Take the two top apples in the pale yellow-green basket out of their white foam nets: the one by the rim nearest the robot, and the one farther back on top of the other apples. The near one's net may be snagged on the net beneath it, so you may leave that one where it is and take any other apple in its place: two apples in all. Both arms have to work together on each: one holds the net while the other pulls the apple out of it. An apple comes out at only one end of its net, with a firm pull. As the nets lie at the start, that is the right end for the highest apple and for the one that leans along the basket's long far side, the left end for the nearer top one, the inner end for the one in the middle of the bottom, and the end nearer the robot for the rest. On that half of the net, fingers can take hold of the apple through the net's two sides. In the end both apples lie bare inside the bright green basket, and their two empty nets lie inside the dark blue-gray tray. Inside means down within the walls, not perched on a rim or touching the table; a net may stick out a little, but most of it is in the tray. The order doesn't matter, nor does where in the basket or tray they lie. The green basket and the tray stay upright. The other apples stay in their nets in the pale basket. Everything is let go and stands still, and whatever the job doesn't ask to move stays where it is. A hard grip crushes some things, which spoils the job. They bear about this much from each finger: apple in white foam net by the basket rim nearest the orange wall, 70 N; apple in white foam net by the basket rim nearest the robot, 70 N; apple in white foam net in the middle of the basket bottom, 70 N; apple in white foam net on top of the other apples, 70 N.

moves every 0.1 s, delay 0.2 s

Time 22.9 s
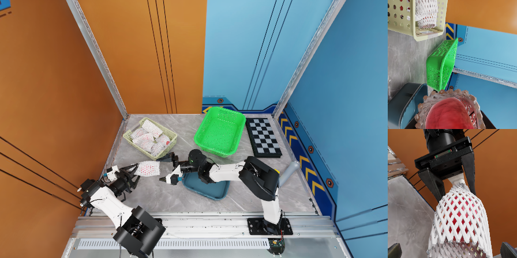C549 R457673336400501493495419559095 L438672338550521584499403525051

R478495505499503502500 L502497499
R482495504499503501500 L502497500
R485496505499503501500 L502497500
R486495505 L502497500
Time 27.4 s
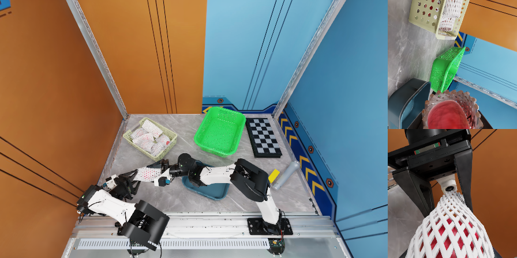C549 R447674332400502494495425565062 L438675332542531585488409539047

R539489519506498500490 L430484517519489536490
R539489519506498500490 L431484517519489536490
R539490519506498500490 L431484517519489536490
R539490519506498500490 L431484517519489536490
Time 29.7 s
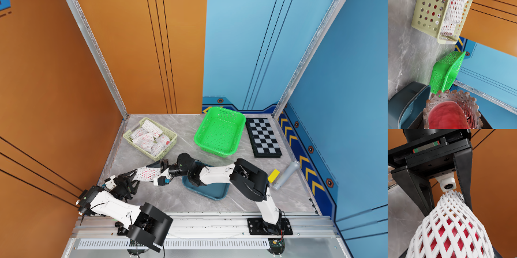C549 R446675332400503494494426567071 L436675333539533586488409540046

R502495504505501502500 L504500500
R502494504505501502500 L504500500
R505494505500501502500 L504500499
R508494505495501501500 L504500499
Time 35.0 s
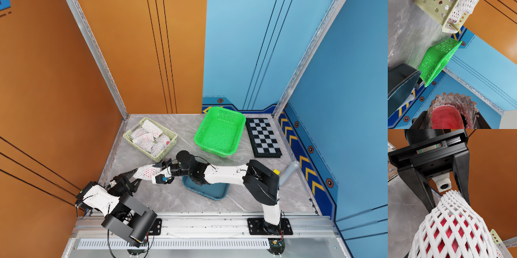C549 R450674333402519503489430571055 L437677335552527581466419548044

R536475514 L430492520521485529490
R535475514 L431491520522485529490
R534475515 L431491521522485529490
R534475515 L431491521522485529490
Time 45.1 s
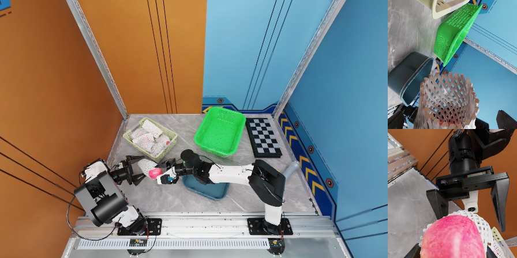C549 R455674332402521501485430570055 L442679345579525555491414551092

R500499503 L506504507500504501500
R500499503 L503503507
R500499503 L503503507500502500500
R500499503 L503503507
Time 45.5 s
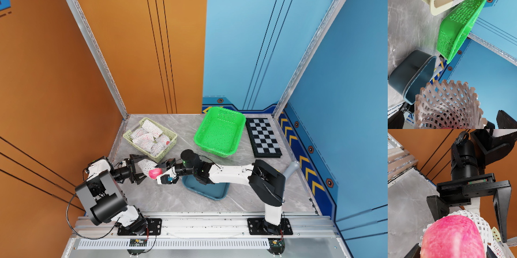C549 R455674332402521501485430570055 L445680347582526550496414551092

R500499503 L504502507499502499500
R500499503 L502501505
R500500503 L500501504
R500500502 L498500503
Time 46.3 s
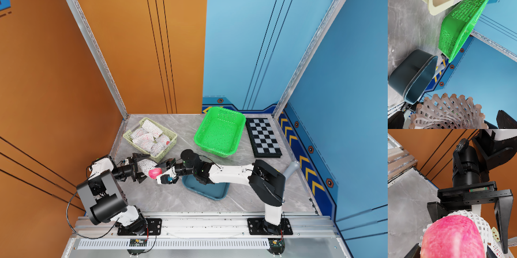C549 R455674333402521501486430570055 L447681348584526548498414551092

L498500503
L498500503
L498500502
L498500502
L498500502
L498499502
L498499502
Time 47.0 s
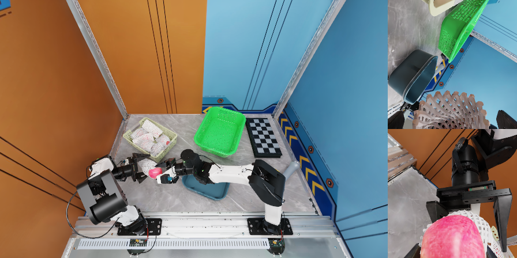C549 R455674333402521502486430570055 L447681348584526548497414552092

L498499502
L498499502
L498499502
L498499502501500500460
L498499502501500501460
L498498502501500501460
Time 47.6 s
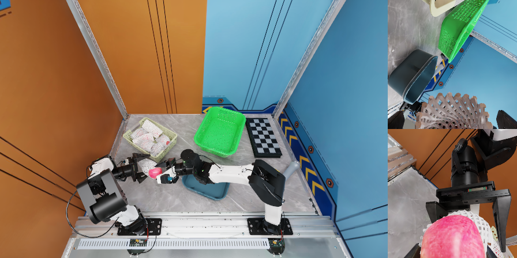C549 R455674333402521502486430570055 L447681349584526548497415552083

L499498501501500501460
L499499501501500501460
L499499501501500501460
L499499501501500501460
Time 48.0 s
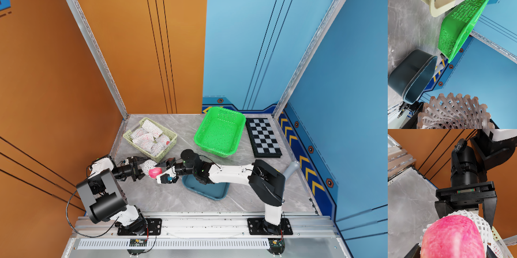C549 R455674333402521502487430570055 L447681349584526548497415552056

L499499501
L499499501
L499499501
L499499501
L499499501
L499499501
L499499501
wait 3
R500500497503502499490 L496498499502496501490
R500499496506505498490 L492497497503493501490
R499497494511509496490 L488495492504488501490
R499495491515512495490 L485495488503484498490
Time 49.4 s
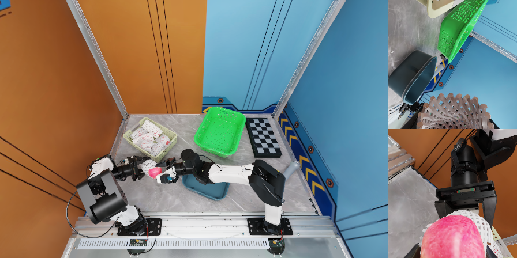C549 R455673334402521503487429570055 L447680349583526549498413550056

R501494490518515493490 L485495486503481497490
R503491492520517492490 L485494486504481496490
R505491493520517492490 L485494487505482496490
R507490493520516493490 L485495488504483495490
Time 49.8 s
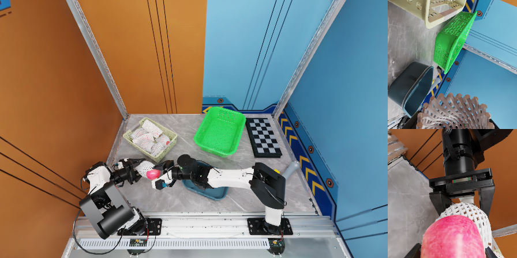C549 R453673331404523516492422561055 L441678346573526563495410543056

R509491494516513494490 L482499493503486496490
R512491494513510494490 L479502497501488498490
R519489493509506495490 L474508504499491500490
R524487492506504496490 L471511508498493502490
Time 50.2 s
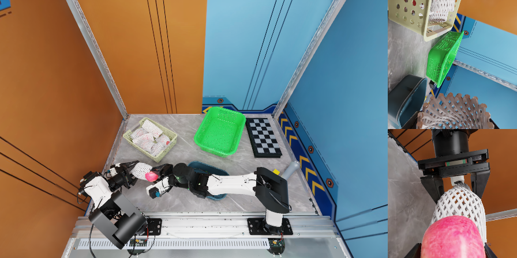C549 R452672329409524533494413549055 L435676343560523577488408537056

R522487494505502498490 L476511508498496503490
R520488495504502498490 L476510508498497504490
R518491494503501498490 L478511507497497505490
R518495493502501498490 L479512506497497504490
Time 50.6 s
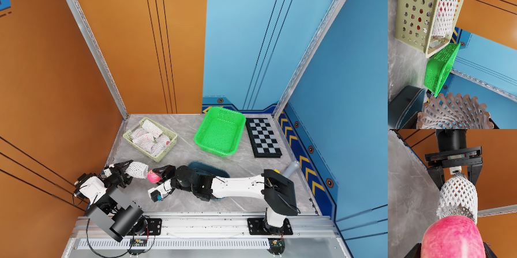C549 R457669327410525536493411545055 L427678346554524581487408536056

R516495493502501498490 L483512504497497504490
R514494493 L485511503497498503490
R513493494 L487510503497498502490
R513494494 L487509503497498502490
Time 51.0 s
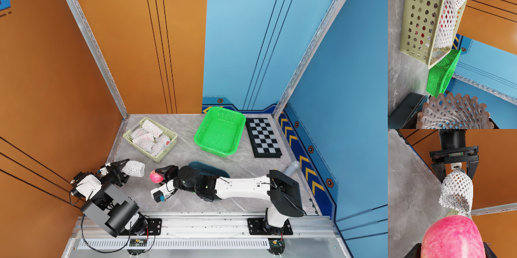C549 R460668326411526537493411545055 L422679348551526582489407536056

R512494494 L488509502497498502490
R512494494 L488509502497498502490
R512494494 L488510502497498502490
R511494495 L490509501497498501490
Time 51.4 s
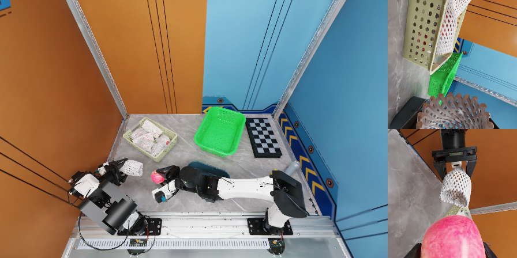C549 R461667326411526537492411545055 L419680349550527582490407536056

R510494495 L493508500497498501490
R509495496 L495507499497499500490
R508496496 L496507499497499500490
R508496496 L497507499497499500490
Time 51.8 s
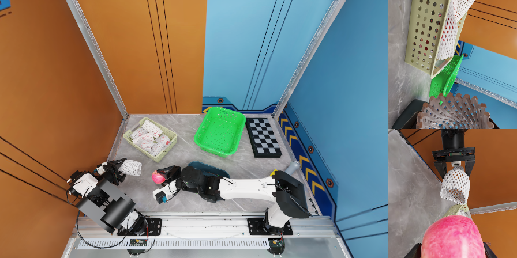C549 R462667325411526537492411545055 L417681350549528583491407537056

R508496496 L497507498497499500490
R508496496 L497507498497499500490
R508496496 L498507498
R508495496 L498507498
R508495496 L498507498
R506495497 L498507498
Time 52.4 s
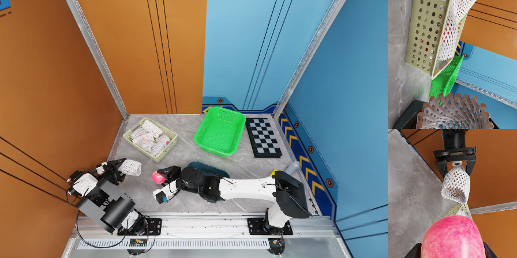C549 R462667325411527537492411545055 L417681350549529583491408537055

R504496498 L498506498
R504498498 L498506499
R504498498 L499505499
R504498498 L499504499
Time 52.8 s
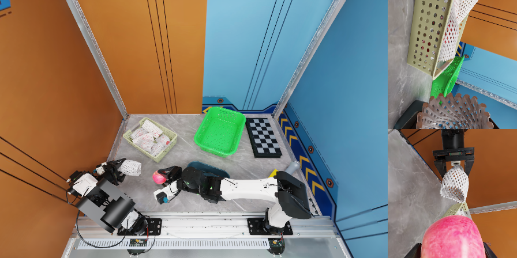C549 R463666325411526537492411545055 L417682350548530582492408538055

R504498498 L500504499
R504498498 L500504499
R503497498 L500504499
R502497499 L500503499
R501498499 L500503499
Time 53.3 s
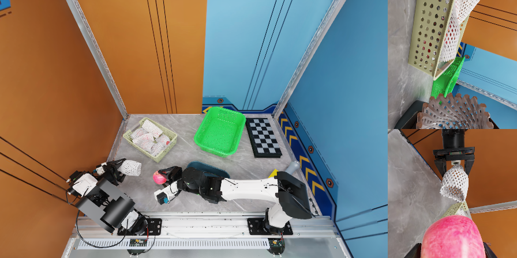C549 R464666324411526537492411544055 L416682350548530582492408538055

L500504499
L500503499
L500503499
L500504499
R507501509498503501490 L511503498496501502490
R514503517496506502490 L522503497492502504490
R521504528493510504490 L536503495489503508490
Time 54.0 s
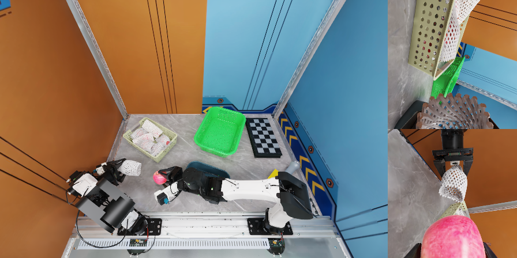C549 R464666324411526538492410544055 L416682350548530582492408539055

R525502537491513506490 L545504494486503509490
R524499539490515508490 L543507494484502508490
R524496538489515510490 L539509495483500508490
R523495537489515511490 L537511495481499508490
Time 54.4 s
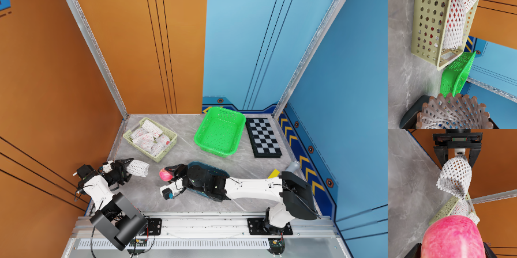C549 R471669331415529543495413549055 L428680348549541577504411545055

R523495537489514511490 L535512495481498509490
R524496538489515511490 L533511495482497510490
R524497538489515511490 L531510497482495512490
R524497536490515511490 L528506500484494513490
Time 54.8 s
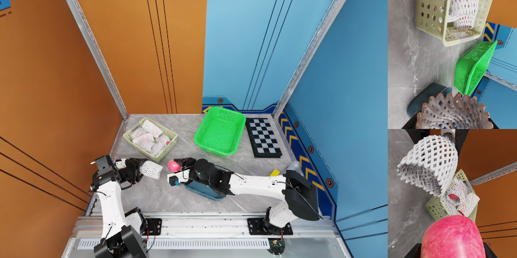C549 R479671342420529553507418556055 L444680346550556566517419557055

R524497537490515511490 L527501502486493514490
R525497538490515511490 L525500503487492514490
R525498537490514511490 L525502503487492514490
R525499537490514511490 L526503502487493515490
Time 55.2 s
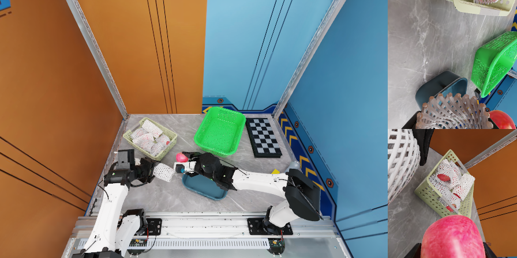C549 R487672352427530562521424562055 L459681344547571552530432567055

R525500536490514510490 L527503502487493515490
R524500535490514510490 L527503501488494515490
R524501535489514510490 L527501500489494515490
R524503536488514509490 L528501499488495515490
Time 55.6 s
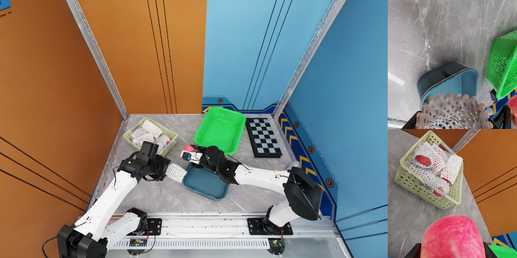C549 R496672364435531570536432564055 L473682343539584539541447574055

R523504536488513509490 L529501498488496515490
R522503538489513509490 L528503496488497515490
R522505540489513508490 L528503494488498515490
R522509541488513508490 L528503493488498516490
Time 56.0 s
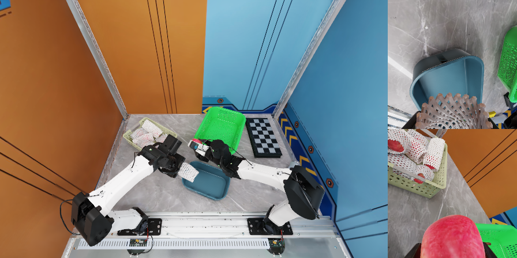C549 R504673372443533575548439563055 L484681343530591528547460579055

R514510530490508506490 L515504494491498513490
R514510529490508506490 L509510494492498512490
R515510531489508506490 L505515492491499512490
R519509538488510507490 L511517494491500513490
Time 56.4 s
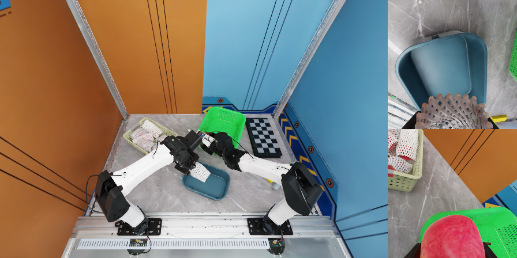C549 R514673384454536581562448559055 L498681342521596516552475581055

R516508531490508506490 L508515495493501511490
R517511530490509506490 L502522494495501509490
R517513531489509506490 L496527495496500508490
R520512537488511507490 L496535495496500508490
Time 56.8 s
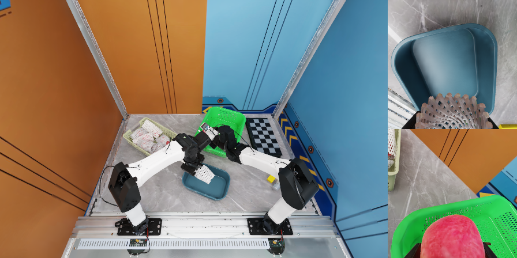C549 R521674394460540583570455556055 L503685342514599509554485583055

R516511530490509506490 L496533495496500508490
R518512530490509506490 L497536496497501507490
R519513531489509506490 L498536498497501505490
R522513538488511507490 L497541497497501506490
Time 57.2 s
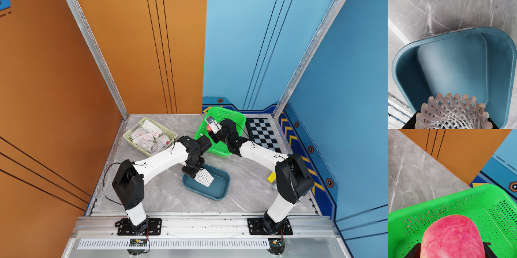C549 R526675402466544583577462551055 L502691340509599505555491583055

R519513530490509506490 L497534498497501505490
R520515529490510506490 L497531498498502505490
R519518530489510506490 L498529498498502504490
R521517537488511507490 L496533496497502505490
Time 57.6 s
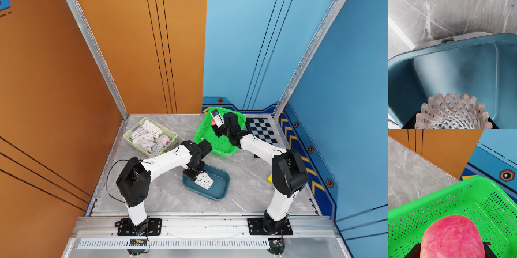C549 R533675411473548583584469545055 L503700340506600502555495583055

R525524539487514508490 L495533496496502506490
R526532537485515508490 L495529495497502505490
R519533528486513507490 L496521496498502504490
R513542523486512507490 L495515495499502504490
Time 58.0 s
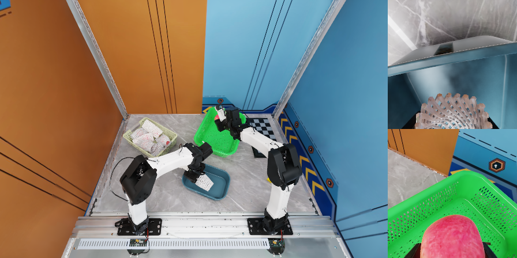C549 R540677422480554582590478537055 L503708341505600500555497583055

R510548520487513507490 L494512495498502504490
R509546519489512506490 L493511495498502504490
R509549518489513506490 L492511494498502505490
R509547515490512505490 L492511493498502505490
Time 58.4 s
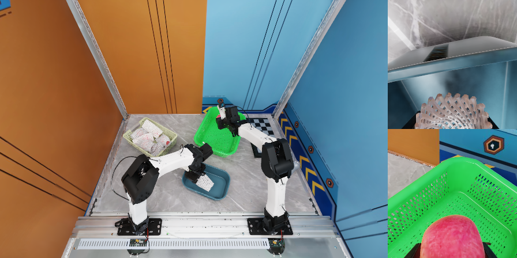C549 R543686428485562577595487529055 L504710341506600501555496583055

R507542514492512505490 L491511493498502505490
R507533511494509504490 L491511494498502505490
R506529510495509503490 L491511494498502505490
R505526510496508503490 L492511493498502505490
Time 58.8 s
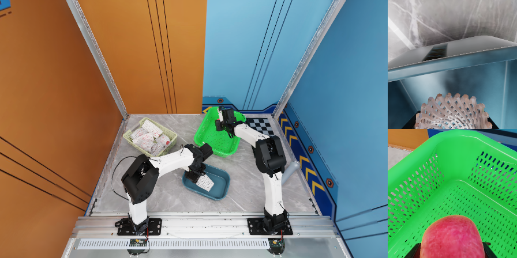C549 R544697431489567573597492522055 L504710341506600501555496583055

R505525510496507503490 L492511493498502505490
R504526509496506502490 L491511493498502505490
R504525508496506502490 L491511494498502505490
R504521508497505501490 L491510494498502505490
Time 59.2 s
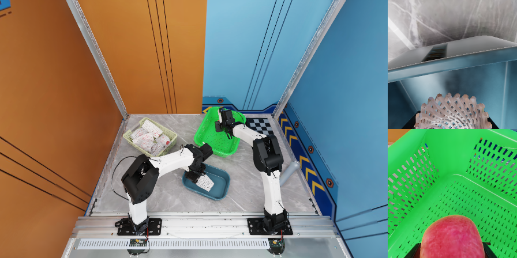C549 R544702432492569572599495516055 L504710341506600501555496583055

R504520507497505501490 L491510493498502505490
R504521507497505501490 L491510493498502505490
R504522507497505501490 L491510493498502505490
R504522507497504501490 L492510493498502505490
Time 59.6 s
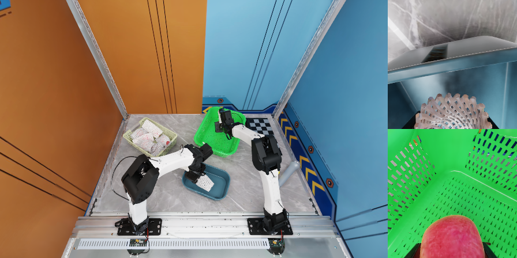C549 R544705433493570571599496513055 L504710341506600501555496583055

R504519506497504501490 L492510494498502505490
R504516506498503501490 L493508495498502505490
R504513506498503501528 L493507496498502504516
R504513506498503500528 L493507496499502504516
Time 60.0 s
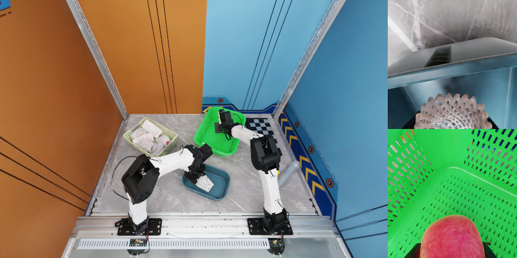C549 R544708433494571570599497511055 L504711341506600500556497583055

R504513506498502500525 L493506496499501504514
R504516504498502500500 L494506495499501504500
R505519503497502500500 L493506496499501504500
R504519502497502500500 L493506496499501504500
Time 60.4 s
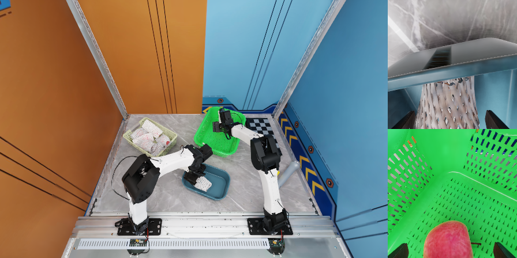C549 R544706434494570571599498511082 L504711341505600500556497583069

R504519502497502500500 L493506496499501504500
R504519502496502500500 L494506496499501504500
R505519502496502500500 L493506496499501504500
R505519502496502500500 L494505496499501504500
R504519502496502500500 L494505496499501504500
R504519502496502500500 L494505497499501504500
R504519502496502500500 L494505497499501504500
R504519502496502500500 L494505497499501504500
R504519502496502500500 L494504497499501504500
R503519501496502499500 L494504497499501503500
R504516499497501499500 L495504497499501503500
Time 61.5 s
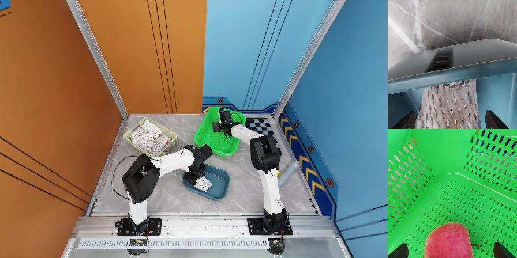C549 R544707434494570571599498511082 L503712341505600500556498583069

R504509499 L495503497499501503500
R504503499 L495503497
R504502499 L495503497
R503502499 L495503497
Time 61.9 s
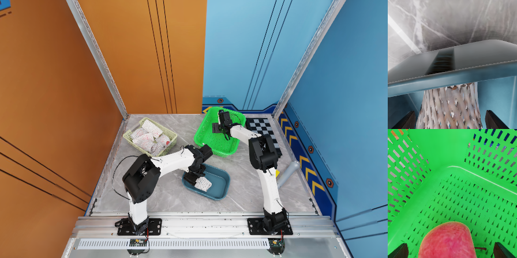C549 R544710434494572569599498510082 L503712340504600499556498583069

R503502499 L495503497
R504502499 L495503497
R503502499 L496503497
R503502499 L497502498
R503502499 L498501499
R504502499
R504502499
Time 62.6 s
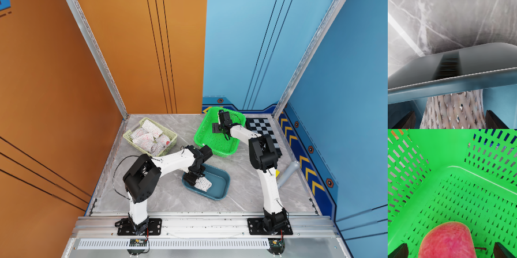C549 R544710434494572569599498510082 L502713340502600499557500582069

R503502499
R503502499
R503502499
R503493497 L500487500
R504483495 L500474500501500499500
R504465490 L500451501
R504445487 L502430504504499496500
R504425487 L493419513506499495500
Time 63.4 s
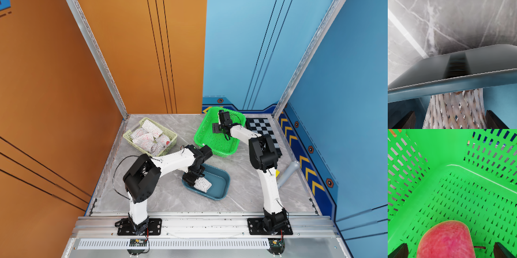C549 R544711434495573568599498510082 L501711339500600497557503582069

R502429493505501502500 L490437509505499496500
R502428492506501502500 L479443513504499498500
R502446489503500501500 L472461519504499499500
R502456488 L469466529505499498500
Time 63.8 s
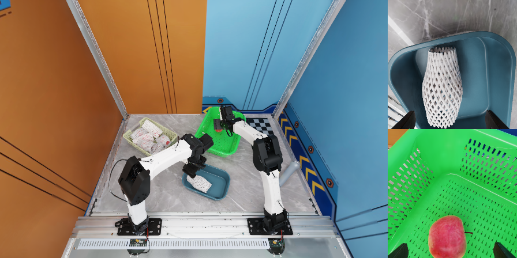C549 R545697432495572569600498510082 L502692343504600502557496582069

R502458488502500500500 L467472533507499497500
R501462490 L476476526507500496500
R501463491503500501500 L479477527508501495500
R501463493504500501500 L479477530509501495500
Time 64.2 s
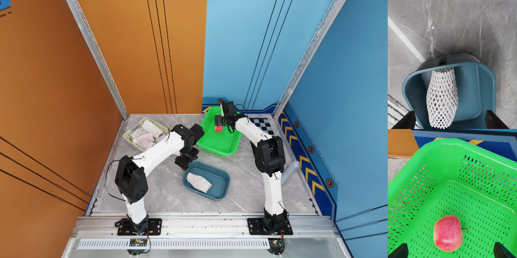C549 R546689430495572569600498509082 L494686350503600503554496584069

R501462493504500502500 L475475537510501494500
R501464493504500502500 L480477532509501494500
R500473496503500501500 L480480532509501495500
R499484497502500501500 L481483533509502495500
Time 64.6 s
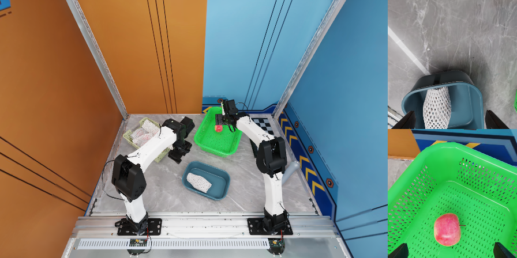C549 R546685429496573569600498509082 L484683359505600507553492584069

R498494498500500500500 L477483539510501495500
R499497498 L482486534509501495500
R499497498 L483489534508501496500
R499496499 L483491537509501497500
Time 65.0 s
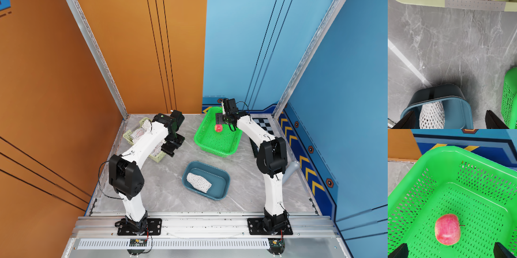C549 R547683429495572569600498509082 L475680367506599512552487584069

R499496499 L479490544510501497500
R499496499 L482490538510501497500
R499496499 L482490539511501497500
R499496499 L481490540511501497500
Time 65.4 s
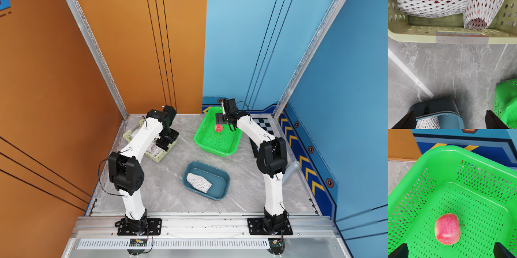C549 R547683429495572569600498509082 L468680376506599515552485584069

R499496499 L477490546512500498500
R499496499 L481491540511500498500
R499496499 L481493540511500498500
R499497499 L480493541512501498500
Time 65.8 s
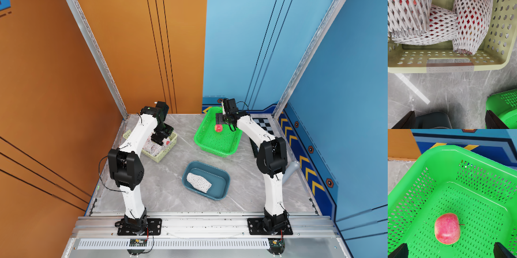C549 R547683429496573569600498509082 L460681385505598519551481584069

R499497499 L475493548513500498500
R499497500 L479493541512500498500
R499497499 L480494542512500499500
R499497499 L480494543512501500500
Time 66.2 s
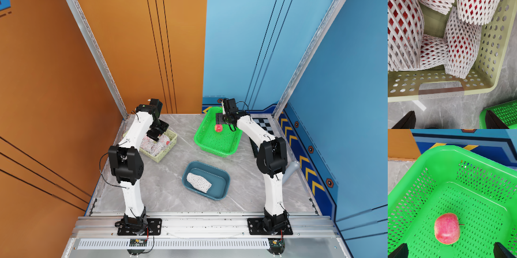C549 R547683429496573569600498509082 L453682393504597523550478583069

R499497500 L475495549513500501500
R499497500 L477495542512500501500
R499497500 L476497540512499502500
R499497499 L475496542513499503500
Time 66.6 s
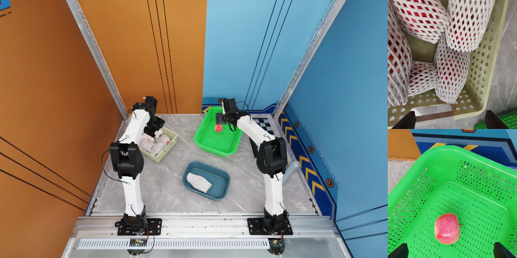C549 R547683429496573569600498509082 L446685403503596528550475583069

R499497499 L471496549514499504500
R499497499 L474495543513499503500
R499497499 L472497542512498504500
R499497499 L473497540512499504500
